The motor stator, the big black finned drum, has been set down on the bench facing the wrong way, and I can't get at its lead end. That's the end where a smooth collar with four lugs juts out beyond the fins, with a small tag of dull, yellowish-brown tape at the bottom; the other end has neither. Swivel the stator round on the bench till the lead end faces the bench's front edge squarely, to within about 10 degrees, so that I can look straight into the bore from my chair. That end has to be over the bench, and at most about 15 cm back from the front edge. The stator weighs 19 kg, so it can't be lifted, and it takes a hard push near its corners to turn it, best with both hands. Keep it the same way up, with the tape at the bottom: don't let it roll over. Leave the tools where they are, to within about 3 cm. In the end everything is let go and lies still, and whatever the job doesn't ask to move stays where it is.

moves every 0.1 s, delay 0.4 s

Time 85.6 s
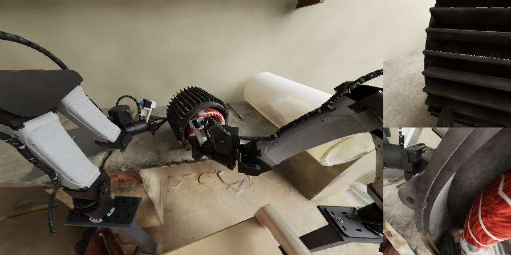C537 R494582337429520567569500573000 L470578368577511563564497423000

R499481480503500506500 L492491501504495499500
R493473485505500509500 L493491506503495500500
R494472489505500510500 L493493506502495500500
R496480493504501507500 L493494506502495500500
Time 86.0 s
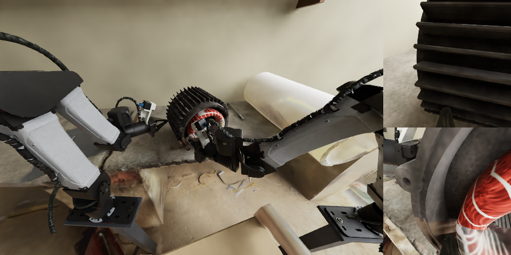C537 R497584335429522567568498573000 L470579365578511561562496422000

R498486495503501504500 L493497507501495500500
R499491496502502502500 L494498506500496500500
R499494497 L495498505500496500500
R499495497 L497498504
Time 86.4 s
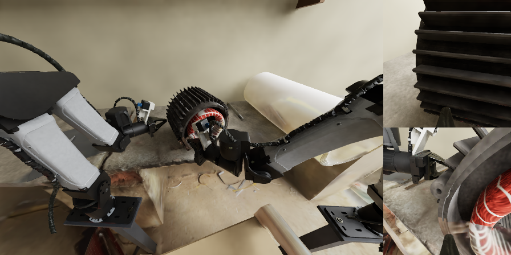C537 R496578331426515566567501574000 L470577364578509562562497422000

R499495497 L498500503
R499495497 L499501502
R499496499
R499496500
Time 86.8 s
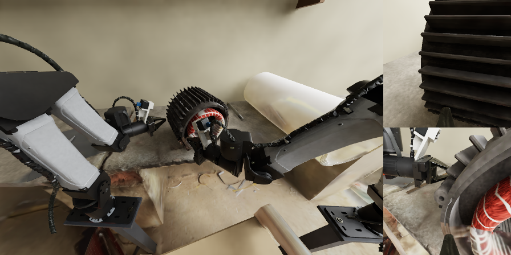C537 R496577330426512567567501574000 L469576365577509563564498423000

R499497501
R499497500
R499497500
R499497500
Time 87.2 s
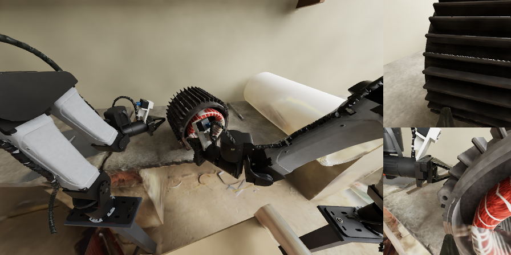C537 R496576329427512567568500573000 L468576365576509565565498424000

R498497500
R499498500
hold
hold
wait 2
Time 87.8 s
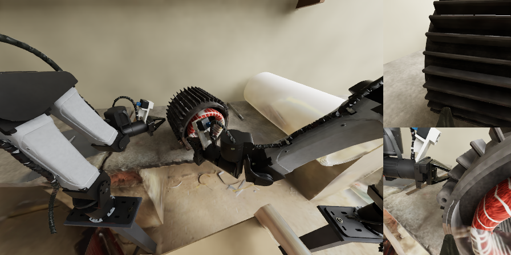C537 R496575330427511568568501573000 L468577365576509565565498424000

hold
R499508501499501498500 L501501503501499500500
R499515503499503497500 L501501506
R497515508499503497500 L504500507
R495516512499502497500 L507497506
R495520512499501496500 L508496504
R496526511498501494500 L509498502
R499531514498501493500 L508498502
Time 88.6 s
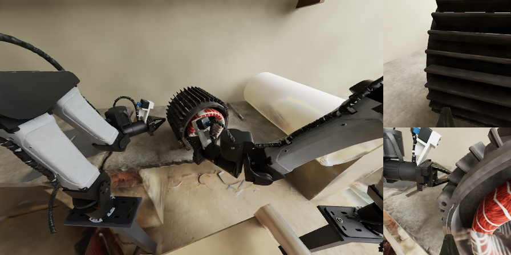C537 R495574330428510568569501573000 L468577366575510565566497425000

R501531516498502493500 L508497502
R503533520498503492500 L510495502502502500500
R504533522497503492500 L513494502503502500500
R504533524497504492500 L516493503503503500500
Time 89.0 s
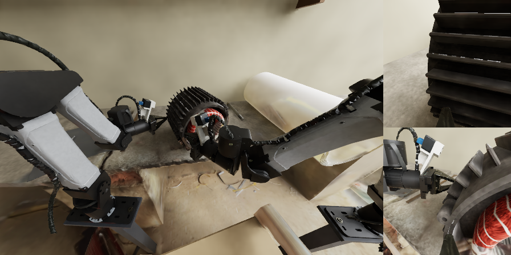C537 R494571332428508569569503572000 L469577368575510566566497425000

R506534529497505492500 L518492503503504500500
R492537557497517491500 L535491511503513500500
R479540584497530491500 L551491518503521500500
R500500500500500500500 L500500500500500500500
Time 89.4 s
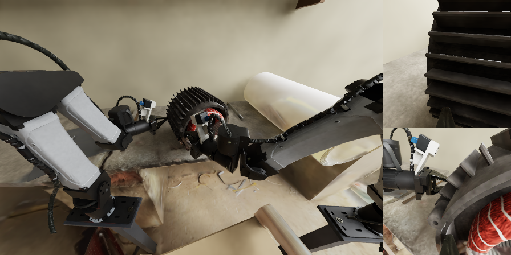C537 R494572334429508570571503571000 L470577368575510566566497425000

R500500500500500500500 L500500500
R511501479499492500500 L501497502
R501496490500496502500 L500498501
R499504495500497500500
R500510497499498498500 L501502498
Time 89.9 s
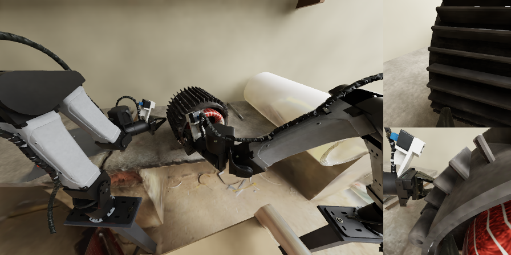C537 R493574339437509577578500563000 L468578369575511566566496425000

R500511498499498498500 L501502498
R500511498499498498500 L502502498
R501511498499498498500 L502502498
R501510499 L501502498
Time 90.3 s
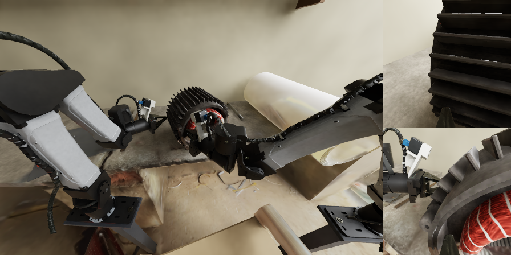C537 R495571336435507575576502565000 L469577370575510566566497425000

R501507500 L501502498
R500504501 L501502499
R500503501
R500503501
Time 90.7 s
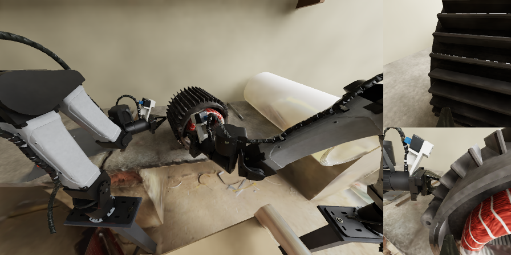C537 R495572335433508574575502567000 L469577369575510566566497425000

R501503501
R504503494 L497498496
R507503487 L494496493502501500500
R503507485499499498500 L494497493
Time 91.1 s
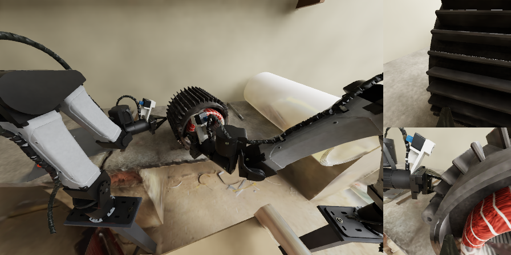C537 R495572335433508574574502567000 L469578369575510565565497424000

R498506485499497499500 L497497494
R495505488499497499500 L500495495
R495511490499497498500 L500495496
R496510492499497498500 L500495497
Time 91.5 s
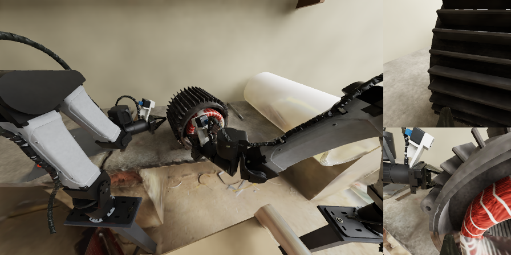C537 R496576333432510573573500568000 L468578369575510565565496424000

R497509493 L500495497
R498509495 L499496497
R498508496 L499497498
R498508496 L500498499
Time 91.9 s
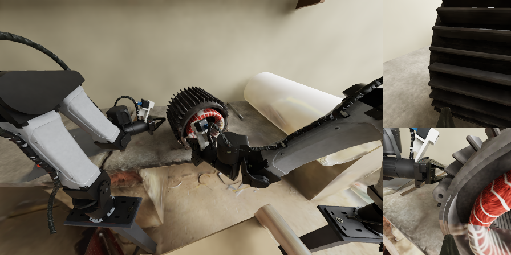C537 R495577330431511571572500570000 L467578368576510564565496424000

R498508496
R498508497
R499507498
R500506500
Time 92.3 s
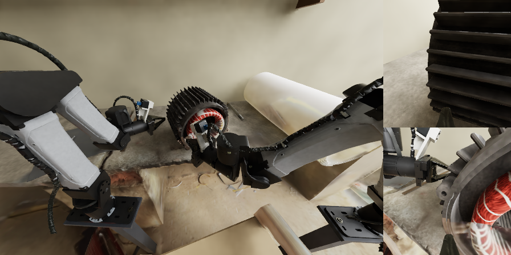C537 R495577330430512571571499570000 L467577367576509564565497424000

R500503500
hold
hold
R500500505500502500500 L501500502
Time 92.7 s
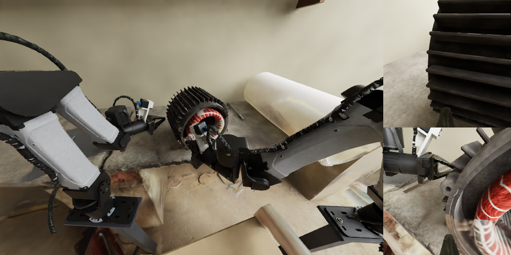C537 R494579329430513570571499571000 L467577367576509564565498424000

R499499509500504500500 L502499504500498500500
R497498514500503500500 L504499505
R495495518500503501500 L506499506
R494492518 L507499507
R495491517 L507499507
R498494517 L506498508
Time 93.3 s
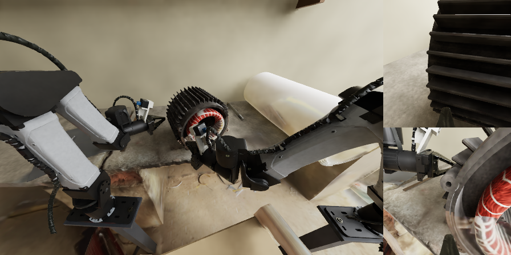C537 R494580329430514570571499571000 L467577367576509564565498424000

R500495516500503500500 L507498508500500500500
R502497520500504500500 L508497509500501500500
R503497524500505500500 L510497509500502499500
R504497526500505500500 L513497509
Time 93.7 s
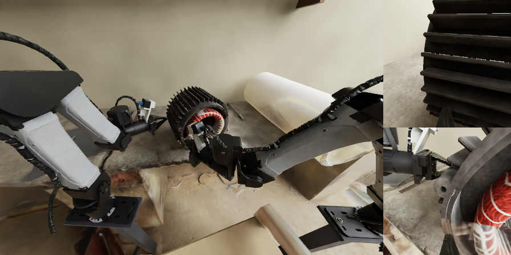C537 R493580332431513571572499570000 L469577367576509564565498424000

R505497526500505500500 L516496509500504499500
R490498547500516500500 L532495516500512500500
R474500568501527500500 L549495524500521500500
R480499562501526500500 L548495523500519500500
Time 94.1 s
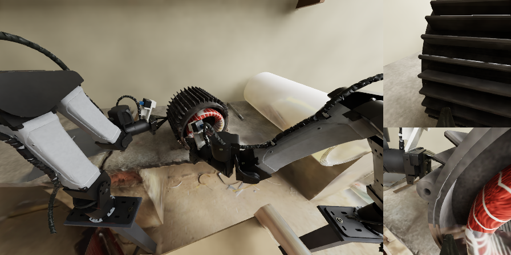C537 R494581336433514573573498568000 L470577368576509564565499424000

R500500500500500500500 L500500500500500500500
R500500500500500500500 L500500500500500500500
R507499497498490502500 L506499490
R504496498498492501500 L506495499
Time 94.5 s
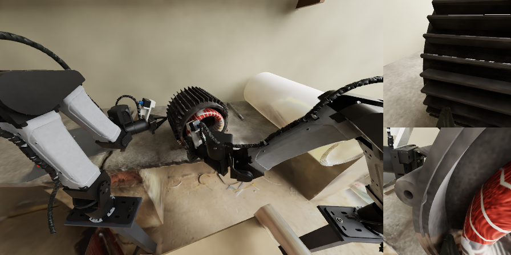C537 R493584340438515577578497563000 L470577368578509562563498422000

R500491502499496502500 L504498500
R500491502499497502500 L503498501
R500491502499497501500 L502498501
R500491502499497501500 L502499501
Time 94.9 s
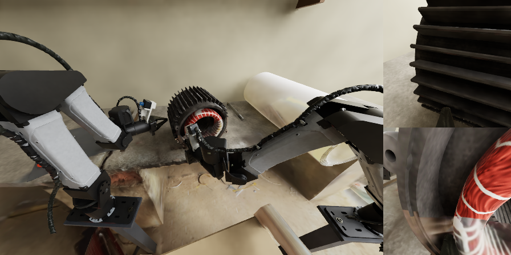C537 R493587341443516581581495558000 L470578367578510562562497422000

R500491502 L502499501
R500491502 L502499501
R500491502 L501499502
R500491502 L500499502
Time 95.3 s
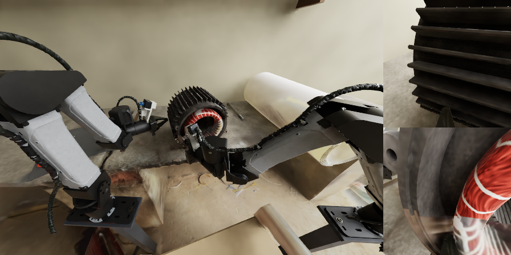C537 R493587341442516580580495560000 L470578367578510562562497422000

R500492502501501503500 L500499502
R500492502501501503500
R500492502501501503500
R500492502501501503500
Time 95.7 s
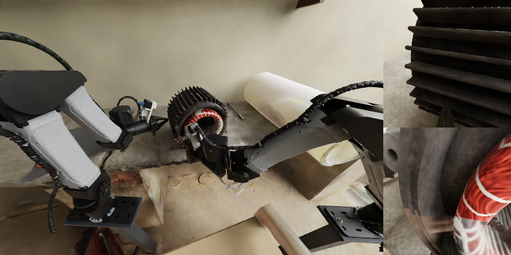C537 R493587340440518578578495562000 L471578367579510561562497421000

R504492490501501503500 L496499506500501500500
R508492479501501503500 L492497511
R503484476501500504500 L490497514500503499500
R496479479502499503500 L489499514500504500500
R490476482502498503500 L493506507497504500500
R489476485502498502500 L497507500497504500500
